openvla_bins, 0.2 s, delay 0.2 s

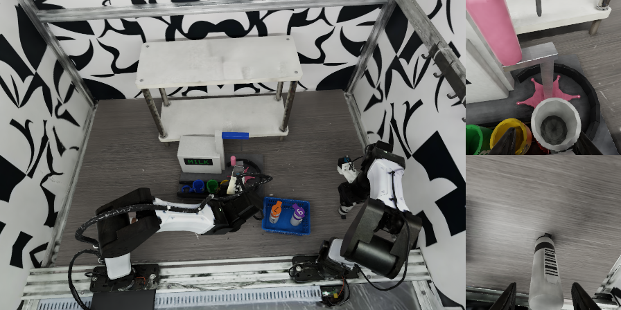R 377 145 888, 3 52 85, 97 -22 10, 56. L 14 101 935, 11 -46 88, 99 14 -4, 55. Camera 933, -2 -53 -85

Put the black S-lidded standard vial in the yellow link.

128 128 128 128 128 128 148 130 131 118 130 132 129 149
